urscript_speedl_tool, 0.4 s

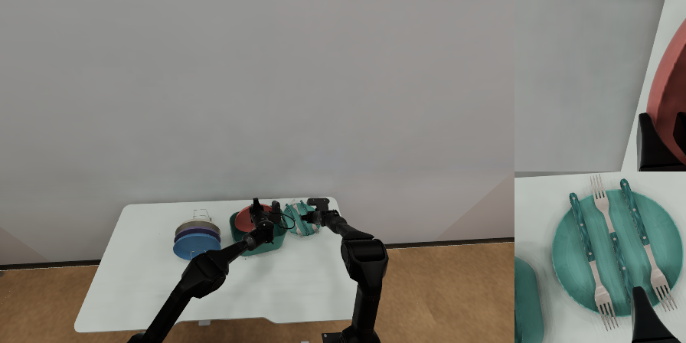R 270 901 594, -2 83 55, 100 0 2, 31. L 4 861 612, -19 51 84, 12 86 -49, 21. Camera 1056, 1 72 70, 100 -2 0

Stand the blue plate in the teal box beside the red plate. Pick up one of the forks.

speedl(in_tool([0.000, 0.000, 0.000, 0.00, 0.00, 0.00]), a=5) # right
rq_move(178) # right
speedl(in_tool([-0.031, -0.044, -0.091, -0.15, 0.08, 0.01]), a=5) # left
rq_move(184) # left
